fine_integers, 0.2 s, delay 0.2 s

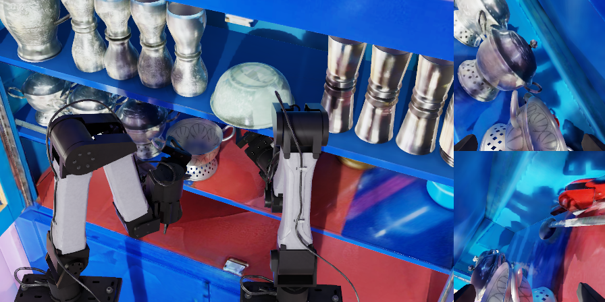R 398 -140 110, 89 44 -5, 20 -51 -84, 91. L 300 68 127, 98 22 -3, 15 -55 82, 91. Camera -654 -126 1013, 74 3 -67, 4 -100 0
39823,-13991,11014,-17205,4718,-12673,9099,30024,6808,12715,16193,10938,17567,9149

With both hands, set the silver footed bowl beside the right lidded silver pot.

39252,-15533,9812,-17663,5313,-13040,9200,29268,8829,13292,16055,11516,18383,9184
